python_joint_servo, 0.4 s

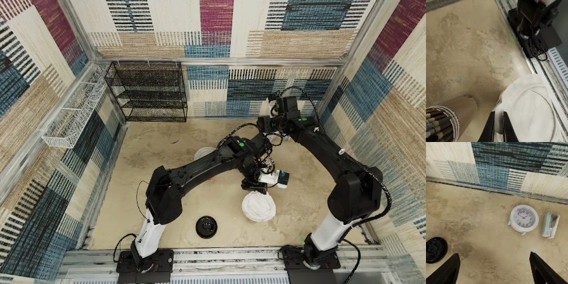R joints 15 98 90 -32 3 2, 483 -187 247, 74 14 -66, 19 -98 0, 82. L joints -57 118 114 -66 28 52, 190 -130 195, -25 -51 -82, -91 41 2, 11. Camera -121 59 872, 62 -1 -78, -2 -100 0
right.servo_j([0.268, 1.718, 1.567, -0.555, 0.052, 0.038])
right.gripper.move(0.082)
left.servo_j([-1.000, 2.054, 1.983, -1.155, 0.495, 0.916])
left.gripper.move(0.011)

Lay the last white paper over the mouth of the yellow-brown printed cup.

right.gripper.move(0.081)
left.servo_j([-0.998, 2.060, 1.981, -1.150, 0.497, 0.920])
left.gripper.move(0.013)
